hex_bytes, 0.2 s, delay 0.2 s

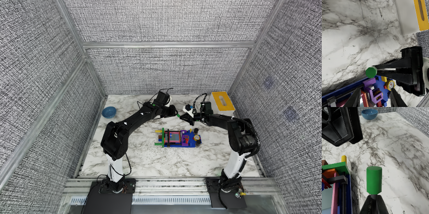R 138 771 541, -89 39 24, 27 2 96, 7. L 82 706 531, 61 71 36, 79 -57 -22, 37. Camera 897, -1 77 64, 100 1 0

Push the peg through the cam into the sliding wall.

7F38028068067F3806FDC8008008008008008009BE
